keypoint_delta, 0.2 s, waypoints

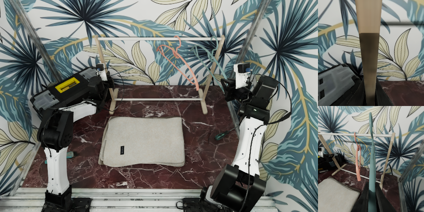R 284 498 547, -36 17 91, 93 1 37, 10. L -286 651 770, 1 1 100, 100 0 -1, 12. Camera 884, 1 77 63, 100 -1 0

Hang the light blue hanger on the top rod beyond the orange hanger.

R499498499511502505492502497 L506500499499499498524500500
